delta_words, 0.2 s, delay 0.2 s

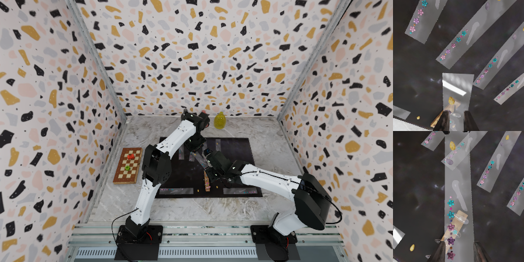R 78 777 394, -32 82 48, 83 0 56, 31. L 2 755 500, 3 100 4, 78 -5 62, 15. Camera 878, 1 76 65, 100 -1 0

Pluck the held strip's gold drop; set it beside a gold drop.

R right 1 down 2 near 1 tipnear 1 ccw 1 close 11 L near 5 tipnear 1 tipleft 1 close 1
